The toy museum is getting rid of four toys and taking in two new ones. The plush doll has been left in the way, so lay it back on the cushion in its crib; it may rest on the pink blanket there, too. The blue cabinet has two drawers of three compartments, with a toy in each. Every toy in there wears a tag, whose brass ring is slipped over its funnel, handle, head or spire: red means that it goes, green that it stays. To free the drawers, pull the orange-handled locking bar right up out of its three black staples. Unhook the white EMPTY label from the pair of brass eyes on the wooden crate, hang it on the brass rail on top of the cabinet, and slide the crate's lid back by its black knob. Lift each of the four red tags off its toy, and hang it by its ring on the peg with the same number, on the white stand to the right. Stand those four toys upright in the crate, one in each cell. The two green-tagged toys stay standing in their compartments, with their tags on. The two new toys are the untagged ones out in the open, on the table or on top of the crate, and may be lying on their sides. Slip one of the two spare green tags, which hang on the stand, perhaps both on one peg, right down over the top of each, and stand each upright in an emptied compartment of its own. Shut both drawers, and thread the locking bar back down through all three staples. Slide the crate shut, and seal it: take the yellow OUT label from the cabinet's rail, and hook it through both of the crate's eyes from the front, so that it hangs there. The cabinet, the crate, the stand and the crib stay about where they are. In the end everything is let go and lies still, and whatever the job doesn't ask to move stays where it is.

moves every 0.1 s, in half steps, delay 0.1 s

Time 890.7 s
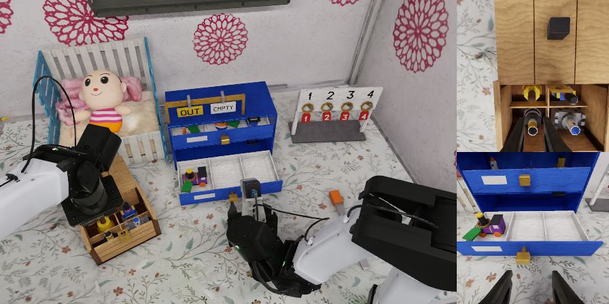C549 R504670360481531593598502520045 L429665352480594529584501553021

R481506480507510505500
R496506497506508501500
R508508512504508499500
R513508519503506496500
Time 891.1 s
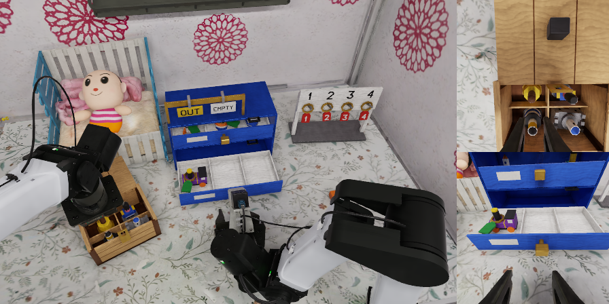C549 R500671358480529594598504519045 L429665352480594529584501553021

R511506518503504494500
R511506518501504494500
R509508516501502494500
R511510516499502492500
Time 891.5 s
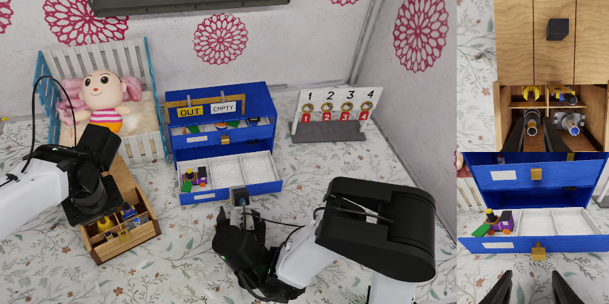C549 R501672361482528594598503518045 L430665352481594529584501553021

R514512515499502492500
R511508508499502494500
R508506503
R506504499
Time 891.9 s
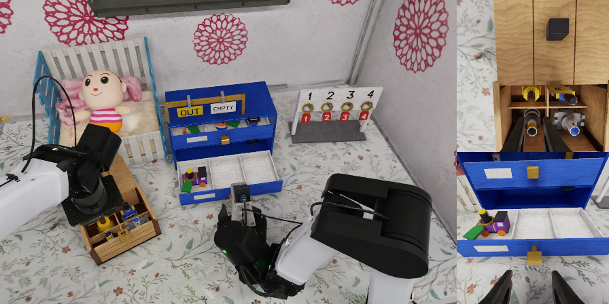C549 R501673363483529594598502517045 L430665352481594529584501553021

R506504501
R506504501
R506504501
R506504499
R506504499
R506504499
R506504499
R506502501
R506502501
R506502501
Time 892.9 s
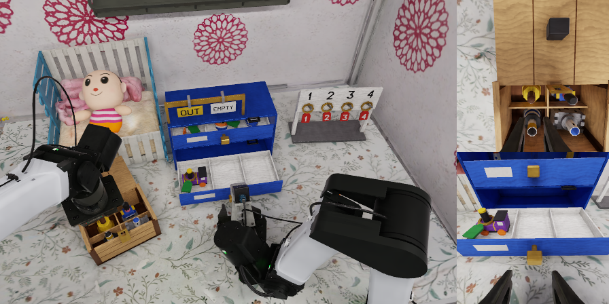C549 R502673363483529594598501517045 L430666352481594529585501553021

R504502501
hold
hold
hold
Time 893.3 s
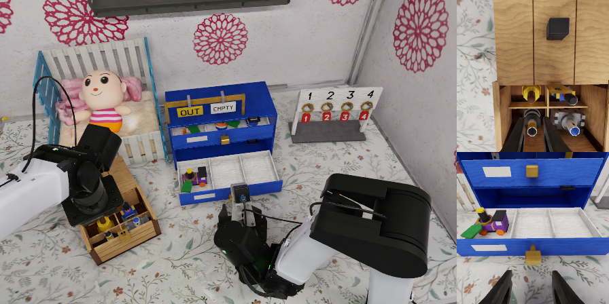C549 R502674363484529594599500517045 L430666352481594529585501553021

hold
R498504512
R496508522
R491508529
R481500525503496505500
R476494520503494507500
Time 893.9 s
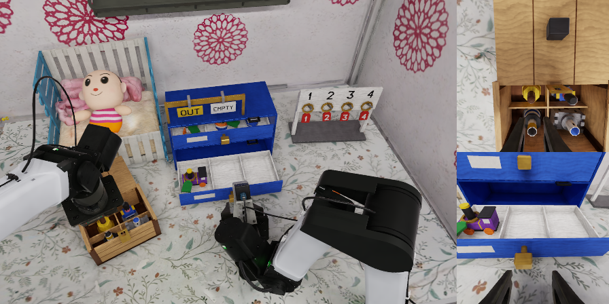C549 R504677367488531594599496514045 L430666352481594529585501553021

R476492518503492509500
R479490513503492509500
R479492513503494509500
R479494513503494509500
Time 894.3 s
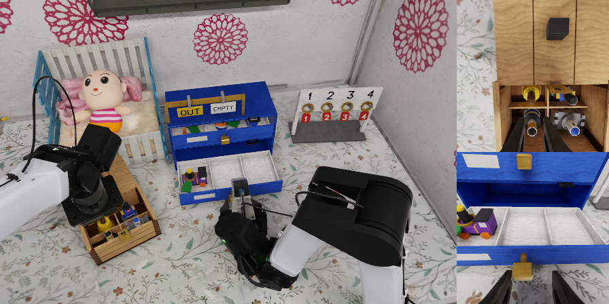C549 R504677369488530595599496514045 L430666352481594529585501553021

R479496517501494508500
R481492513501494508500
R481490507501494508500
R482490501503494509500
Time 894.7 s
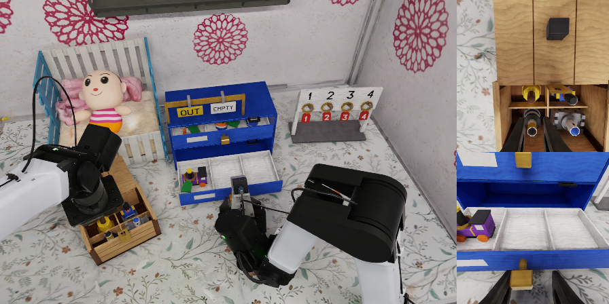C549 R503678371488530595599496514045 L430666352481594529585501553021

R482490501503494507500
R482490501501494506500
R484492499501494506500
R484492499501494506500
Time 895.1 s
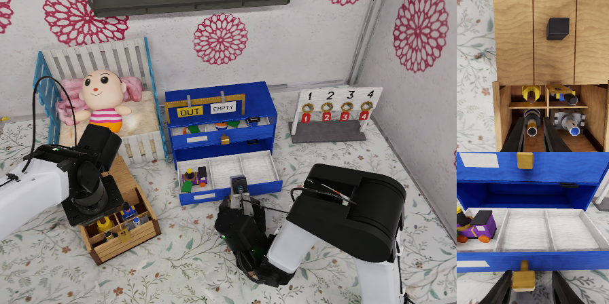C549 R503678371487530595599497514045 L430666352481594529585501553021

R488492498501496506500
R492494499
R496496499
hold
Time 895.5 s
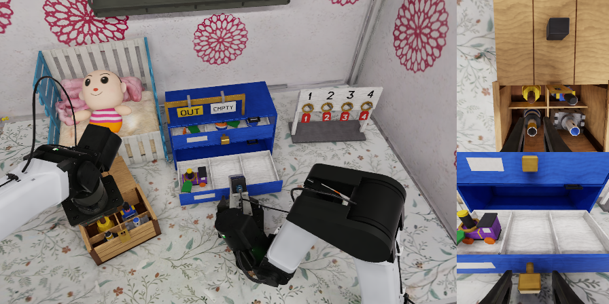C549 R501677371485530594599499516045 L430666352481594529585501553021

hold
R500498500500500500466
R500498500500500500466
R500498500500500500482
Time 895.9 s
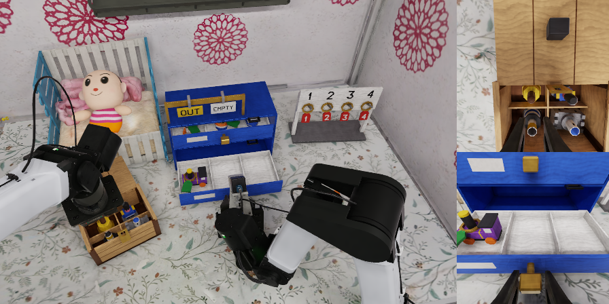C549 R501677371484529594599499517025 L430666352481594529585501553021

R502498500500502500492
R502498500500502500492
R502498500500502500492
R497498530
R491498559
R485502583498500498490
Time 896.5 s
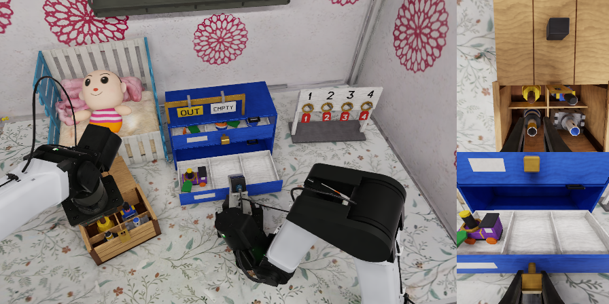C549 R500677373484530594599499516020 L430666352481594529585501553021

R486506593499498496490
R487506587
R489506575
R491508561
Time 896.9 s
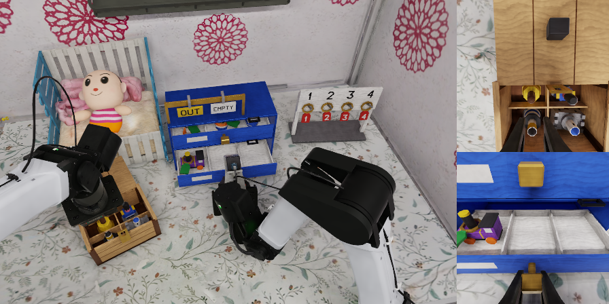C549 R498677386485531594599499516020 L430666352481594529585501553021

R493506552
R494504544500500498490
R496502536
R497502530
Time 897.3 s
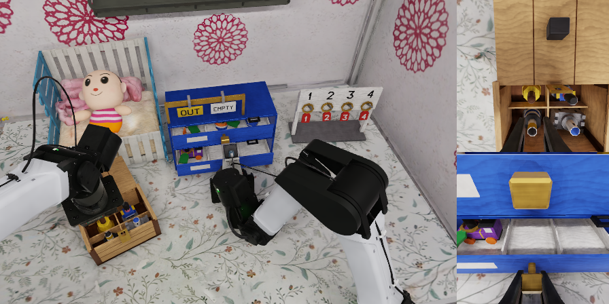C549 R497677394485531594599499516020 L430666352480594529585501553021

R495500528502500498490
R495500526
R495498526
R495498526504500501490
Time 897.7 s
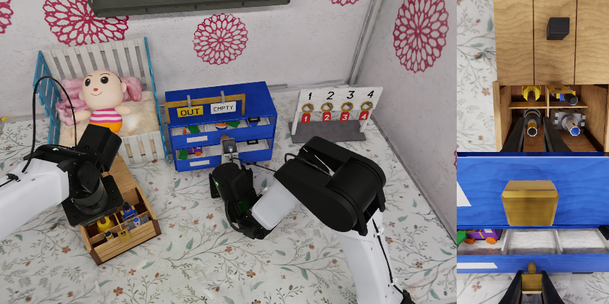C549 R496677397485531594599499516020 L430666352481594529585501553021

R496498524
R497498518
R498498514
R498498510
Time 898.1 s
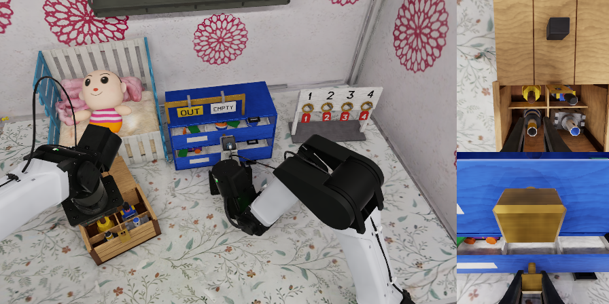C549 R496677399485531594599499516020 L430666352481594529585501553021

R498498510
R498498510
R498498510
R498498510
R499498506
hold
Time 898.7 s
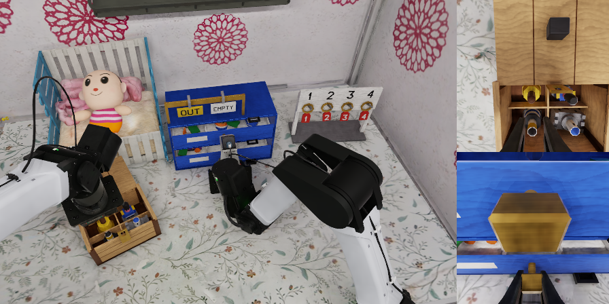C549 R496677400485530594599499516020 L430666352480594529585501553021

hold
hold
hold
R500498500502500500517
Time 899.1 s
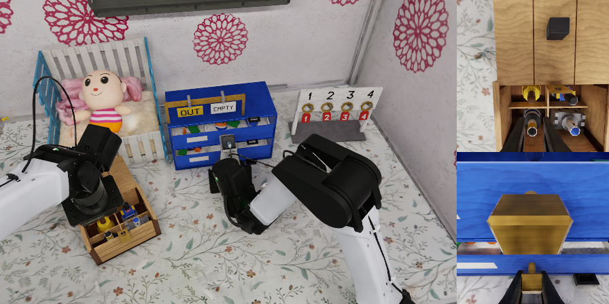C549 R496677400485530594599499516020 L430666352481594529585501553021

R500498500502500500517
R500500500500500500513
R505508497
R505512495
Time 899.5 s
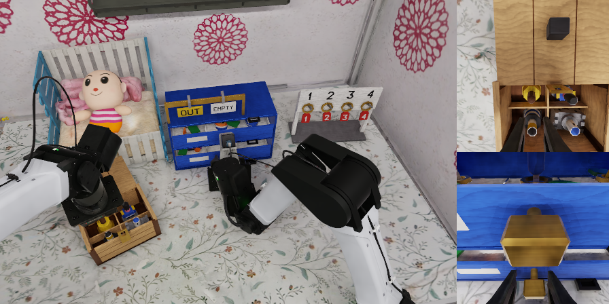C549 R495675401484527595599500517036 L430666352481594529585501553021

R505514495
R510504467494502497500
R515494440494502499500
R518484420494502501500
R534468433481498503512
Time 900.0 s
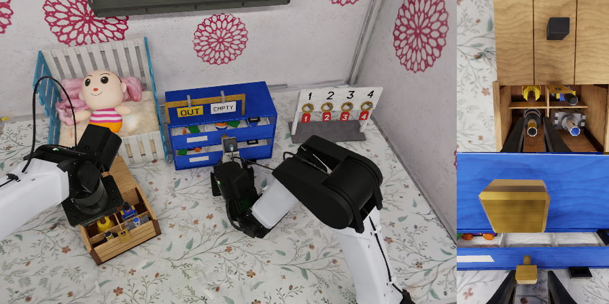C549 R498678395486531594599497516036 L430666352480594529585501553021

R552464458467498502512
R567464475455498500506
R573476478446498496500
R573502466439494491500
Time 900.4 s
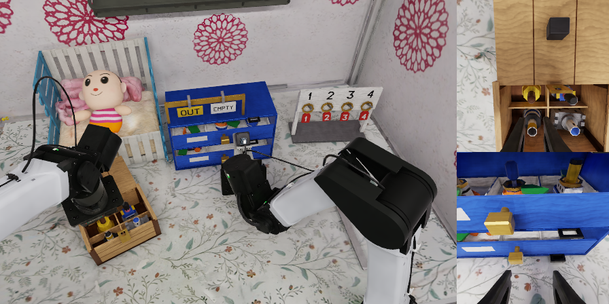C549 R507667392486542590599502514047 L430666352481594529585501553021

R569514457433492490500
R572520452431490486500
R574518448431488486500
R572524448431488486500
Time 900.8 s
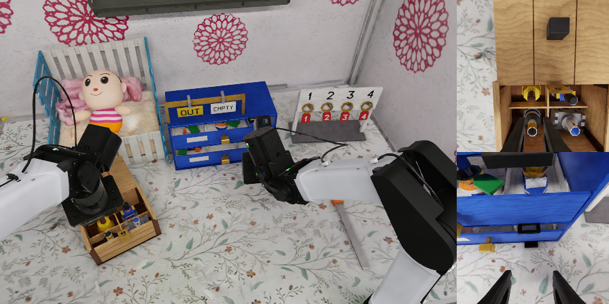C549 R518667391489563577599501513047 L430666352481594529585501553021

R571528445431490486500
R571526444431490488500
R573522442431490488500
R575522442429492489500
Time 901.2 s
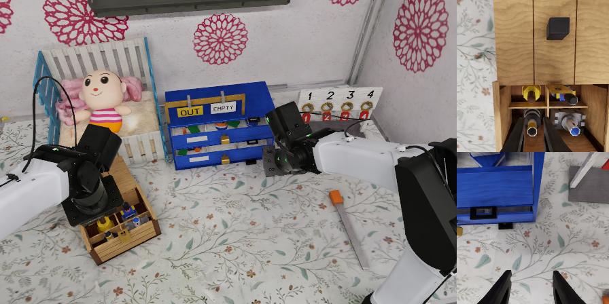C549 R532667389494584554599499513047 L430666352481594529585501553021

R576524440427492489500
R572522436426490491500
R571518433426490491500
R567514431426490493500
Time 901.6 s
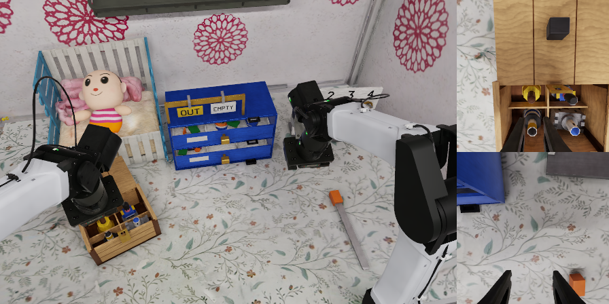C549 R545669388499596527599497512047 L430666352481594529585501553021

R563510430426490493500
R563508430426490491500
R563504430429488489500
R544500433443490492500
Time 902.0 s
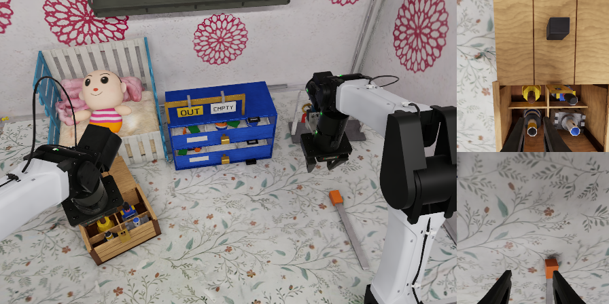C549 R556671387504600500599496514047 L430666352481594529585501553021

R539500440444490496500
R535498449447492499500
R533498461453494500500
R524506454462496499500
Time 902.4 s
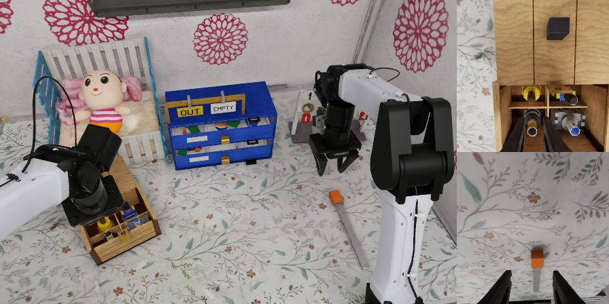C549 R561672386506599484598497517047 L430666352481594529585501553021

R510506445469496501500
R501506447477496502500
R499510451481498503500
R496510453482498501500
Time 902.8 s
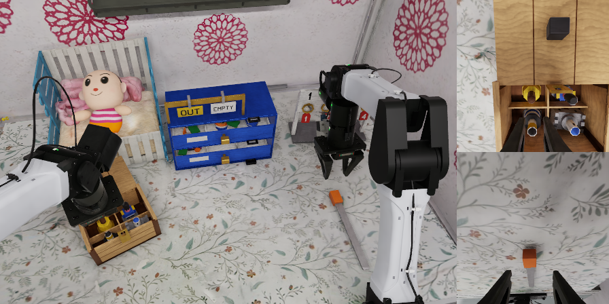C549 R564675383507597475598498518047 L430666352481594529585501553021

R495508460486498501500
R496506463487498502500
R498506463486498501500
R498500465487498502500
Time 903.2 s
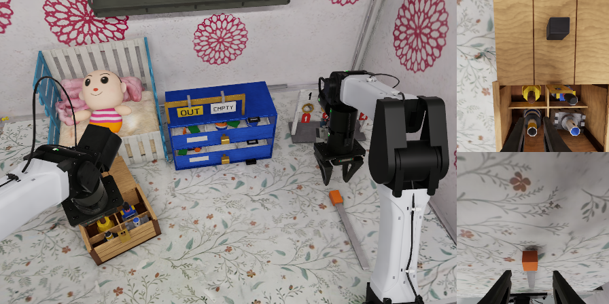C549 R564677382507596474598498518047 L430666352481594529585501553021

R495496469489498502500
R495494469487498502500
R495492469487498502500
R495490469487498502500
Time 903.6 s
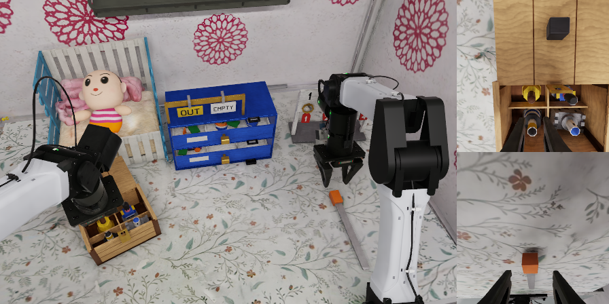C549 R564678381507596474598498518047 L430666352481594529585501553021

R495490469487498502500
R497490469487500502500
R499492473489500502500
R497492481494500501500
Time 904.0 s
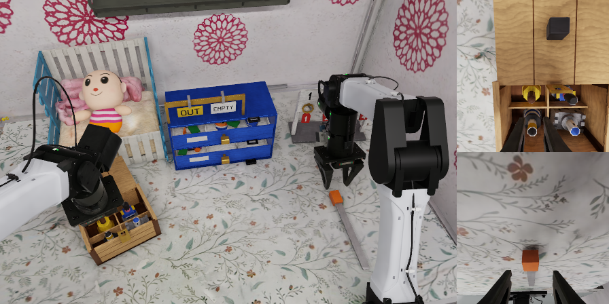C549 R564678379507595471598498519047 L430666352481594529585501553021

R497492491
R498492498
R500492502
R499494504
